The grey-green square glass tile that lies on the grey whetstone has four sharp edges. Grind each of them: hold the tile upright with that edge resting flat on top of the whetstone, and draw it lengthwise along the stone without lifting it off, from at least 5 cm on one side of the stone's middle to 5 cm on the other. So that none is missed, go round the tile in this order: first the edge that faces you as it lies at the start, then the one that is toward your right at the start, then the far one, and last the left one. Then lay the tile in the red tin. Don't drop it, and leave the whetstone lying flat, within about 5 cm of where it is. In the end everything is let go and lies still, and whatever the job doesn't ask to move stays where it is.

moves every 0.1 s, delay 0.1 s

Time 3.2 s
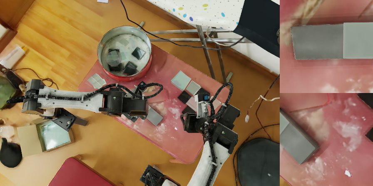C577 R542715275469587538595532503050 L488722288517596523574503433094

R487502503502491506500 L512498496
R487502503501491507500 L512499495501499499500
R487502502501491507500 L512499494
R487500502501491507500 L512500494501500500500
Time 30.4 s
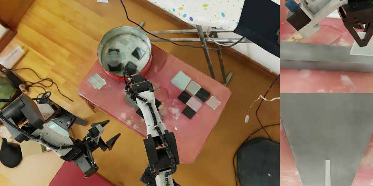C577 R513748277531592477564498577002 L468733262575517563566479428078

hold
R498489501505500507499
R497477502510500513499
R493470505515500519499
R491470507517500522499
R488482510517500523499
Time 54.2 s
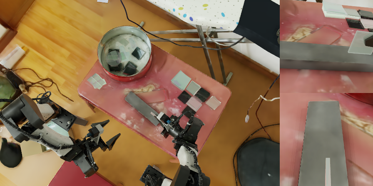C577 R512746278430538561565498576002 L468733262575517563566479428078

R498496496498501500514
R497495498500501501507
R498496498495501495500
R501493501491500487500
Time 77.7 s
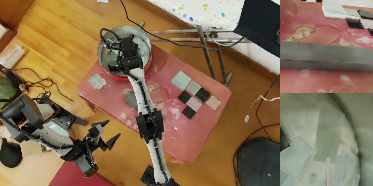C577 R477744363486574566537442573002 L468733262575517563566479428078

R498523500
R497517501500500500514
R497512502501500501508
R498508501501500501522
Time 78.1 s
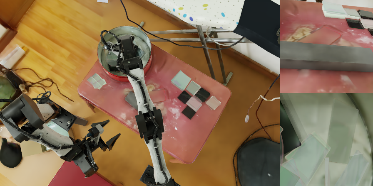C577 R478748362486575565537443574008 L468733262575517563566479428078

R498506498500500500515
R499502495500500500525
R499496493501500501515
R500488490501500501512
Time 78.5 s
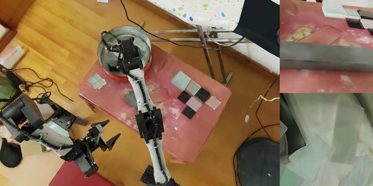C577 R478750362487576564536444574037 L468733262575517563566479428078

R500480488502500501505
R500469487503500501500
R500459485504500502500
R501440482505500502500
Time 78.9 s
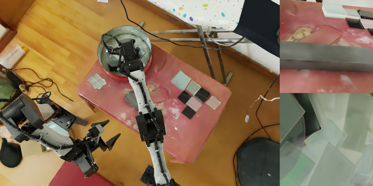C577 R479749357487577562536445576045 L468733262575517563566479428078

R502428478504500502500
R503423471503500501500
R504428463
R503454470
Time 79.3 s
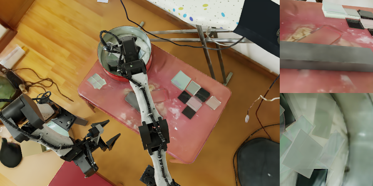C577 R481727353486573567537441572045 L468733262575517563566479428078

R500481478497500500500
R498504486495500499500
R497514490494500499500
R496512491495500499500
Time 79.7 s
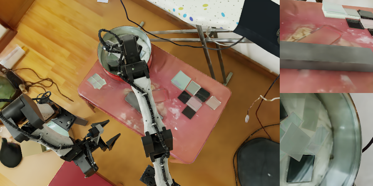C577 R482716348486572568537440571045 L468733262575517563566479428078

R496510493497500500500
R496509495
R498506497
R499496500
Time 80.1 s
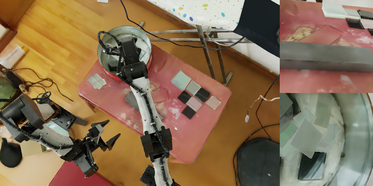C577 R481720346486575564536443574045 L468733262575517563566479428078

R500494501
R500494502
R500493502
R500492502
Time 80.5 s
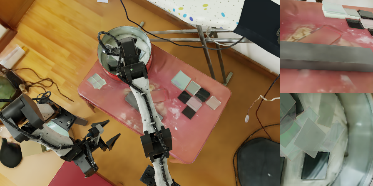C577 R481721346487576564537444574045 L468733262575517563566479428078

R500492502
R500493502
R500494501
R500497501
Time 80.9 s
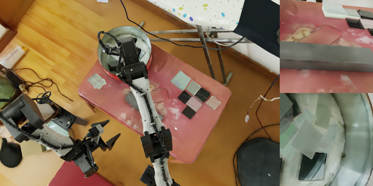C577 R481719346486575565537443573045 L468733262575517563566479428078

hold
hold
hold
hold
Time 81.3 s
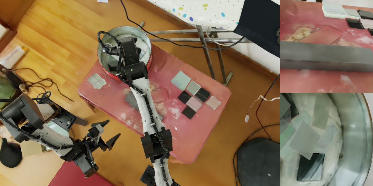C577 R481718346486574566537443573045 L468733262575517563566479428078

hold
hold
hold
hold
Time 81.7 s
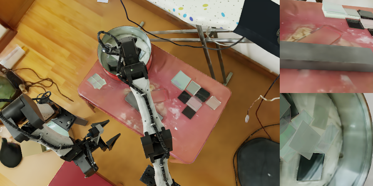C577 R481718346486574566537443573045 L468733262575517563566479428078

hold
hold
hold
hold
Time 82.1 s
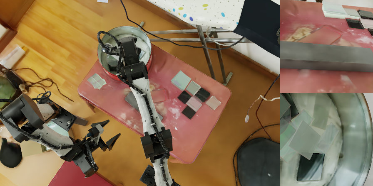C577 R481718346486574566537443573045 L468733262575517563566479428078

hold
hold
hold
hold
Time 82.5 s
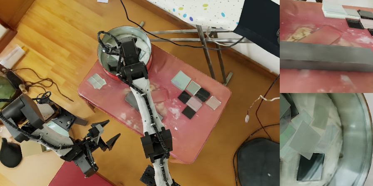C577 R481718346486574566537443573045 L468733262575517563566479428078

done
